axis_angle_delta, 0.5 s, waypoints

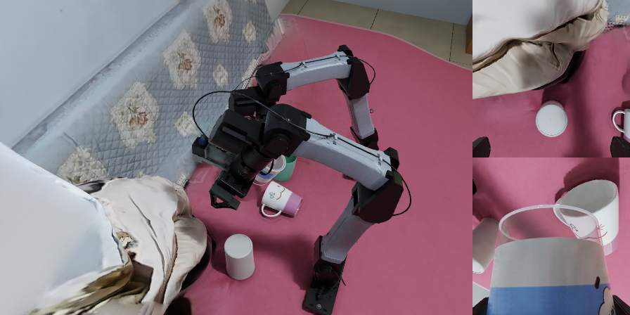R 255 59 216, -22 40 -89, -51 -82 -24, 83. L 275 300 357, 46 1 -89, 2 -100 0, 92. Camera 31 801 1047, 27 -63 -73, -92 -40 0

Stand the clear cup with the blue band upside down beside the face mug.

right position: -3.4 10.6 -7.0; rotation: 0.01 1.00 -0.08 21.9; gripper: 4.2
left position: 0.0 0.0 0.0; gripper: 9.2
